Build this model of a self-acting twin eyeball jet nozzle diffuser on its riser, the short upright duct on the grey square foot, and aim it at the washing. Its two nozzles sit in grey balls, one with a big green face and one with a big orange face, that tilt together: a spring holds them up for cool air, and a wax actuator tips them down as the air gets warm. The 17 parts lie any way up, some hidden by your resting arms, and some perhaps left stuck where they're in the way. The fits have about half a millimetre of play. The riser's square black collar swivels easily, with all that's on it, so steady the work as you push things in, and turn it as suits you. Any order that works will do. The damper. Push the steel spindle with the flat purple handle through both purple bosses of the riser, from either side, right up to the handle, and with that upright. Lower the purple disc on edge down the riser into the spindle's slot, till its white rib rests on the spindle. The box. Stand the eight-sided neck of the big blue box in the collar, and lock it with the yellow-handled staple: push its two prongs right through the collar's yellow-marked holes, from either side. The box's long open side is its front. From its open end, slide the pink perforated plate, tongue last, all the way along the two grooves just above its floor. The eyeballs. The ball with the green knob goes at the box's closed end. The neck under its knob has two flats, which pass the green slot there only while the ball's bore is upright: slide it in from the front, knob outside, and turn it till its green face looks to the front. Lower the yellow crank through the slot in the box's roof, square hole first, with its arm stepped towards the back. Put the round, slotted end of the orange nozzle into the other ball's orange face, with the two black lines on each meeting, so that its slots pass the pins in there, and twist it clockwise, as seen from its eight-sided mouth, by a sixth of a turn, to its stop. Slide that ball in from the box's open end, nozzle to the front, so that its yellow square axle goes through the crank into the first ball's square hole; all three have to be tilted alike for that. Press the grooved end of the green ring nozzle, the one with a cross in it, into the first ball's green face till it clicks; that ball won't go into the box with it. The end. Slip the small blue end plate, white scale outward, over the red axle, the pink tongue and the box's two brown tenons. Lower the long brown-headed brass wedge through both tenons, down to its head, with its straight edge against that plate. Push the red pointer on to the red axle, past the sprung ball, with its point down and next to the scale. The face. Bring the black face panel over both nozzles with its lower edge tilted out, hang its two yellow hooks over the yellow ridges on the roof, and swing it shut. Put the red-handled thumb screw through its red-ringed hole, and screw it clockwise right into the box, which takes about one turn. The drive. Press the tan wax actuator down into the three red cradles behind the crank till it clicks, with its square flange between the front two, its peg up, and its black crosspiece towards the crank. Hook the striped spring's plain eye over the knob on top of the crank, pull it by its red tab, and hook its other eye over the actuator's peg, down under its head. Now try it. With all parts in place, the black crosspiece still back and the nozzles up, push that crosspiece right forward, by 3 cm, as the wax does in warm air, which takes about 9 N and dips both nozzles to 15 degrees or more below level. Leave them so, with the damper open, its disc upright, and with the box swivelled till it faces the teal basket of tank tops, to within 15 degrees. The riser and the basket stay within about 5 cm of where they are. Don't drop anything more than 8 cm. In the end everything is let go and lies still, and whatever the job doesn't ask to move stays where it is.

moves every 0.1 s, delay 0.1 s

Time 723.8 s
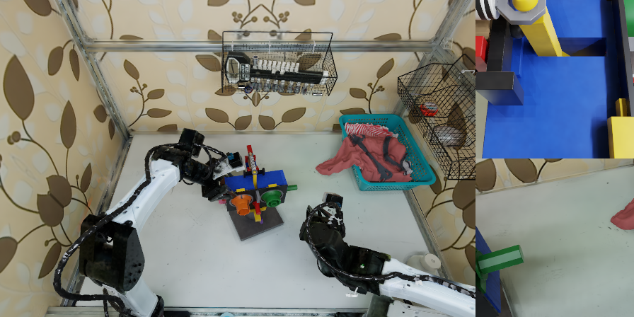C550 R554674347505537593599513490027 L494675366569571511515501401065

R577516473449482476500
R566518469450479487500
R551515469456477498500
R536510472463475508500
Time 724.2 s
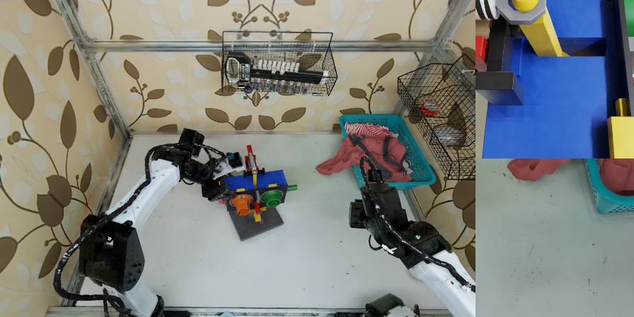C550 R587670345517570570598489486027 L494675366569571511515501401065

R514509478473476511500
R499508482481477511500
R484506485489479509500
R484501488494485506500
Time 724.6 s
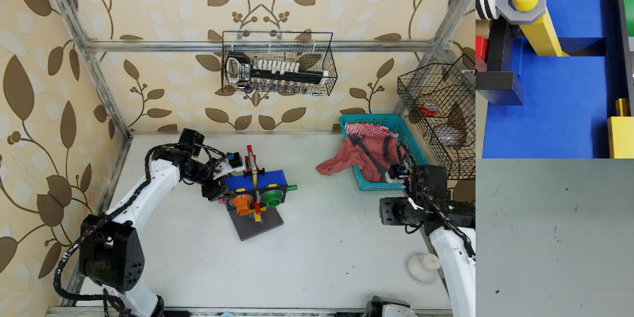C550 R599672342506587550600494498027 L494675366569571511515501401065

R486500492497490504500
R489500494498493503500
R492500495498495503500
R493500496499496503500
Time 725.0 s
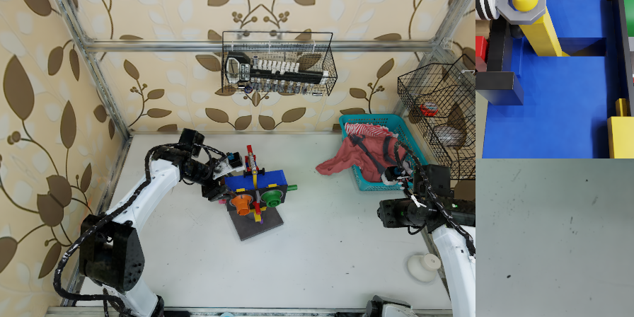C550 R597672340500588547600497506027 L494675366569571511515501401065

R494500497499497502500
R496500498
R498499499
hold
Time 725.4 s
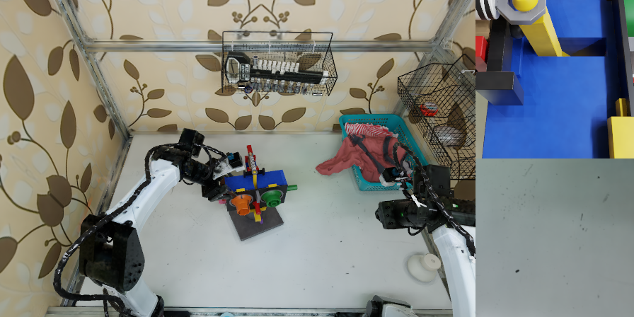C550 R596673339497589546600499509027 L494675366569571511515501401065

hold
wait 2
L501500496500492500500
L502500492500484500500
L503500489500477500500
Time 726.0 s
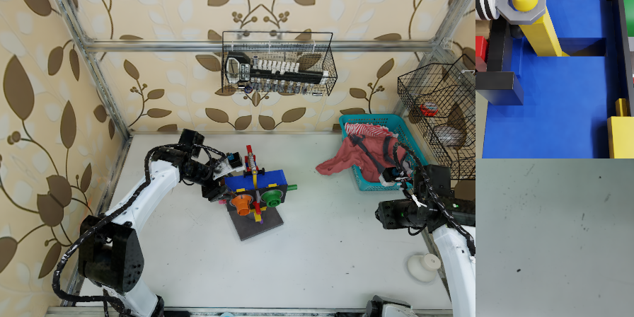C550 R596672339497589546600499509027 L494675365569571514518501402065

L505499489499473500500
L506499490499472499500
L506500489498472499500
L507500490498472499500
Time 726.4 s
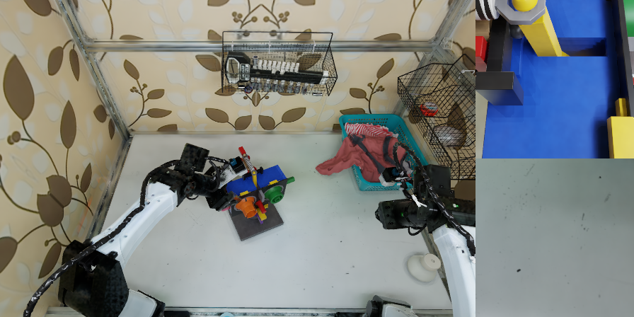C550 R596672339497589546600499509027 L495675361563571531542502409065

L508500490498471499500
L508500491499471498500
L509500492499471498500
L510500493500471498500
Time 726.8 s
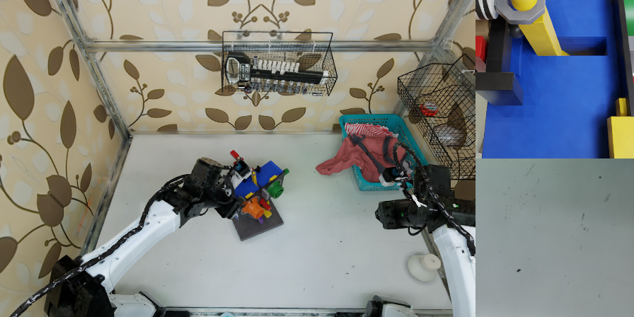C550 R596672339497589546600499509027 L498675357552572547565502424065

L510500493500471498500
L511500494500471498500
L511499495500471498500
L512499496500471498500
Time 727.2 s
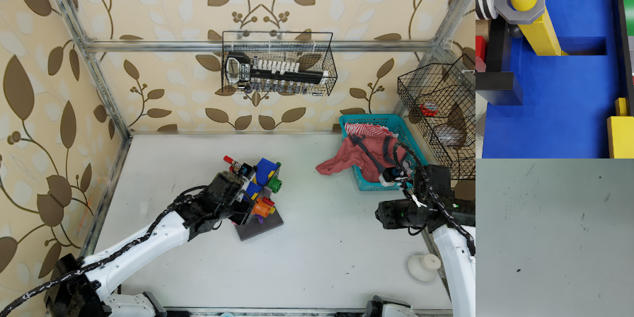C550 R596672339497589546600499509027 L501675354537571559583502445065

L512499497500471499500
L513499498500471499500
L513499498500471499500
L513499499501471498500
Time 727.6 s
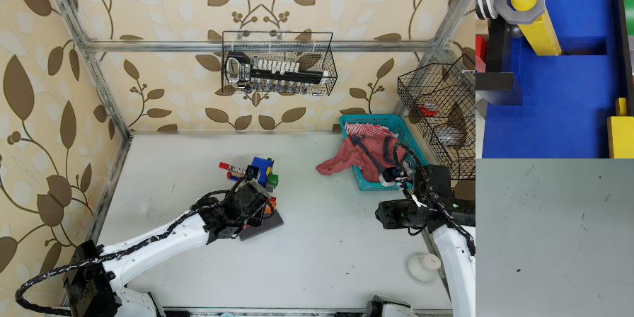C550 R596672339497589546600499509027 L505675352519572566595502470065

L513499500502470498500
L514499501502470498500
L514499502502470499500
L513499503503473499500
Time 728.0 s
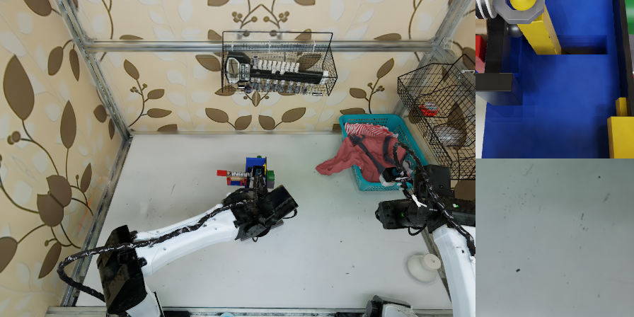C550 R596672339497589546600499509027 L510675352500573568600503497065

L512499503504475499500
L508499503504481499500
L506499503504486500500
L503499503504491500500
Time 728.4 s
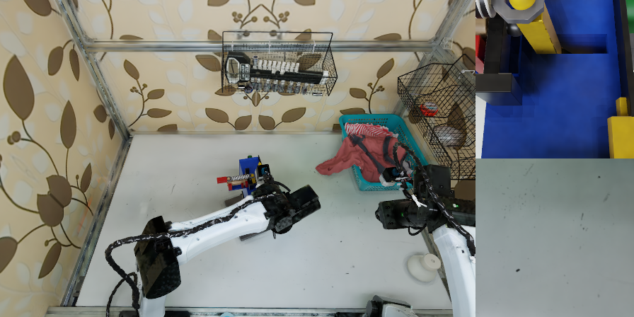C550 R596672339497589546600499509027 L514675352484574565598502521065

L502499502505495501500
L501499502505497501500
L502499503505497501500
L502499503505498501500
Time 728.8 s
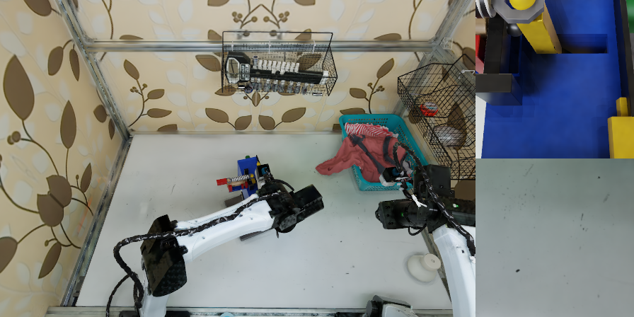C550 R596672339497588546600499509027 L514675352483574565597501524065

L502498503504498501500
L501499503503499501500
L501499503
L500499502
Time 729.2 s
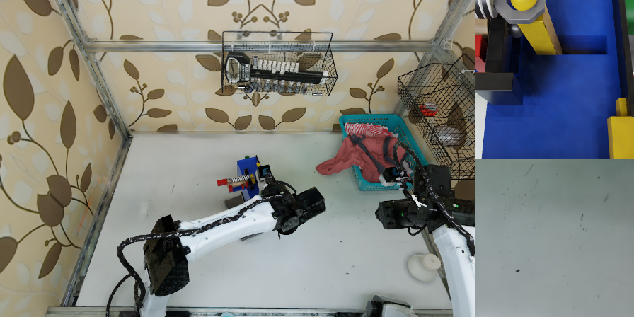C550 R596672339497588547600499509027 L514675352481572567597502525065

L500499502
L500499502
hold
hold
L500500501500500500514
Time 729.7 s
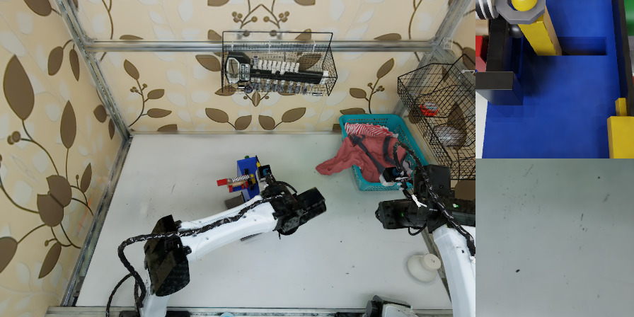C550 R596672339497588547600499509027 L514675352481572567597502526065

L500500500500500500513
L500501500499500500508
L500502499
L500502499
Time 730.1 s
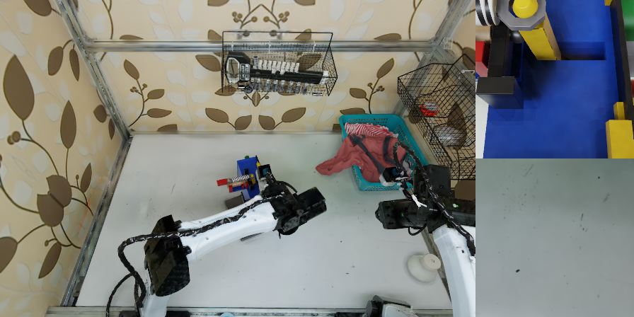C550 R596672339497588547600499509027 L514674353481571568597501526077

L500503499
L500503499
L500503499
L500502499
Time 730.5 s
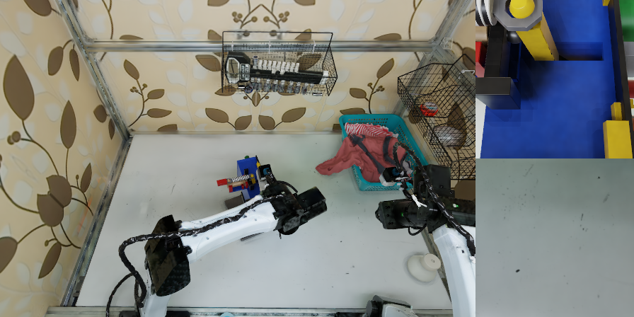C550 R596672339497588547600499509027 L515674353481571568597501526077

L500501499
L500501499
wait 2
R482495502500499501540 L502491489
R464490505499498501540 L504480480
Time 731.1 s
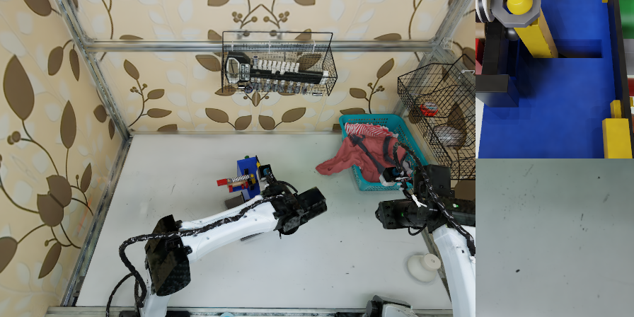C550 R595672339497588546600499509045 L515674352481572567597501526077

R450486507499497501530 L490464478499501493500
R450487506498500500510 L474456480498501488500
R455490504497504500505 L450450487497502484500
R457491504496506499500 L436441493497502480500
